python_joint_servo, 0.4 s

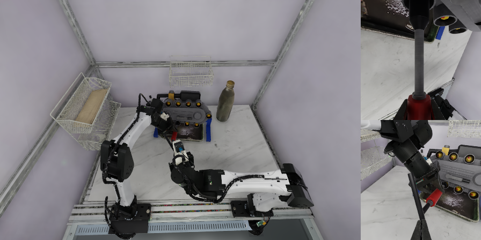R joints 83 87 67 -7 60 23, 194 74 300, 92 33 -22, 34 -94 1, 0. L joints -18 107 97 -62 35 -38, 362 79 195, 6 -63 -77, 20 -75 63, 24. Camera -118 58 881, 64 -1 -77, -2 -100 0
right.servo_j([1.451, 1.512, 1.178, -0.127, 1.053, 0.398])
right.gripper.move(0.000)
left.servo_j([-0.321, 1.867, 1.697, -1.076, 0.619, -0.667])
left.gripper.move(0.024)

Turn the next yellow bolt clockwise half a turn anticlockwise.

right.servo_j([1.253, 1.543, 1.169, 0.028, 0.865, 0.259])
left.servo_j([-0.318, 1.924, 1.748, -1.040, 0.603, -0.665])
left.gripper.move(0.000)
